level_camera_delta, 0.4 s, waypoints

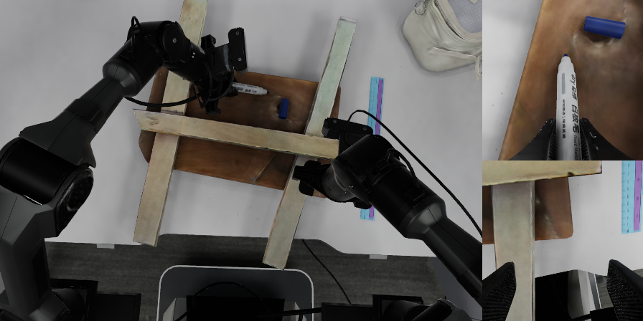R 154 716 114, 2 100 3, 97 -1 -25, 65. L -19 757 315, 48 88 4, 8 0 -100, 16. Camera 859, 0 98 22, 100 0 0

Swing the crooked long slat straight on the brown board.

R443515487507508499501 L497525501499499500518
